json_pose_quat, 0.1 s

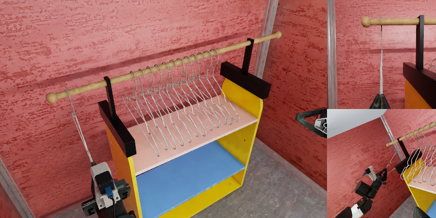R 211 -103 629, 56 81 17, 77 -43 -47, 70. L 414 324 529, 92 2 39, 2 -100 0, 2. Camera -2 351 952, 73 -37 -57, -47 -88 -3
{"right": {"position": [0.211, -0.103, 0.629], "rotation": [0.511, -0.625, -0.148, -0.571], "gripper": 0.070}, "left": {"position": [0.414, 0.324, 0.529], "rotation": [0.008, -0.551, -0.007, -0.835], "gripper": 0.002}}

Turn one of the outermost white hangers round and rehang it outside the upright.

{"right": {"position": [0.211, -0.103, 0.630]}, "left": {"position": [0.415, 0.324, 0.528], "rotation": [0.007, -0.552, -0.008, -0.834], "gripper": 0.000}}
